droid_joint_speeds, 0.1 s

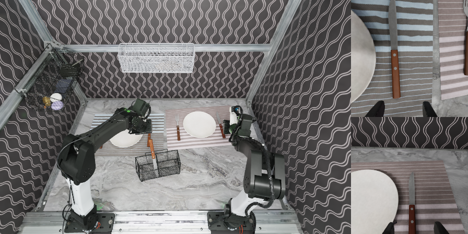R joints -10 94 48 15 -13 -7, 456 -357 128, 87 5 -49, 6 -100 0, 41. L joints -29 111 92 -47 1 -30, 409 84 112, 34 -19 -92, 0 -98 20, 42. Camera -116 -58 888, 62 -1 -78, -1 -100 0

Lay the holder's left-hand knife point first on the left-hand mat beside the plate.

[0.00, 0.00, 0.00, 0.00, 0.00, 0.00, 0.54, 0.00, 0.00, 0.00, 0.00, 0.00, 0.00, 0.54]
